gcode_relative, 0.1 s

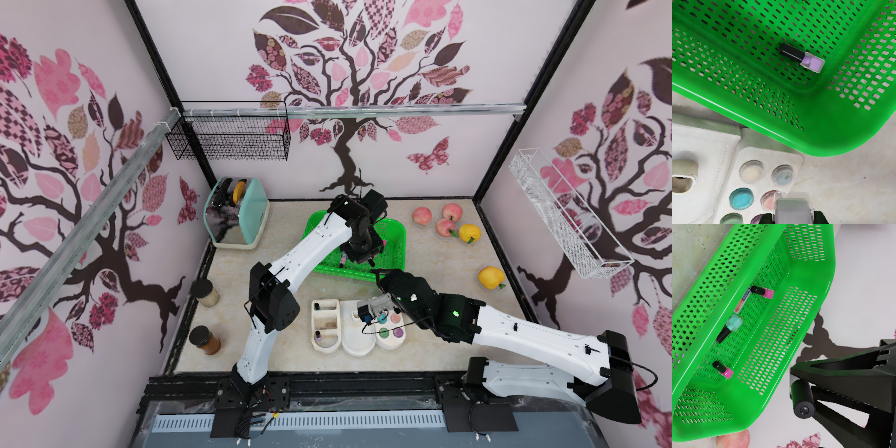R 231 -56 231, 78 35 -51, 35 44 83, 30. L 312 -28 205, 12 -27 -96, 39 -87 29, 17. Camera -132 65 887, 64 0 -76, -1 -100 -1

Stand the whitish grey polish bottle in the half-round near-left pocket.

T1 G91 G1 X-0.3 Y-0.2 Z0.1 A0.0 B0.0 C0.0 S29.8
T2 G91 G1 X0.6 Y0.2 Z0.4 A-0.1 B-0.2 C0.1 S2.7
